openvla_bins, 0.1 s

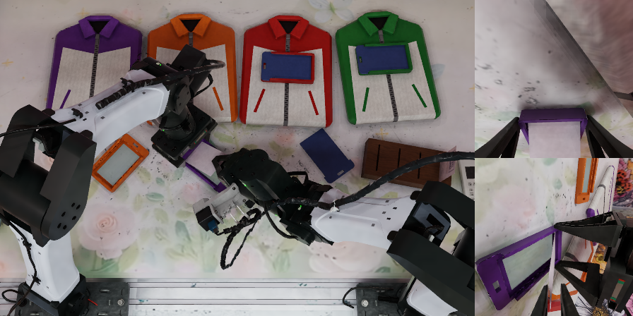R -33 10 853, -61 -32 73, -46 -60 -65, 13. L -88 -16 901, 17 42 89, 64 -73 23, 66. Camera 872, -1 -30 -95

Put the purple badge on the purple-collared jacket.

130 129 125 128 128 128 39 128 127 129 129 129 128 156
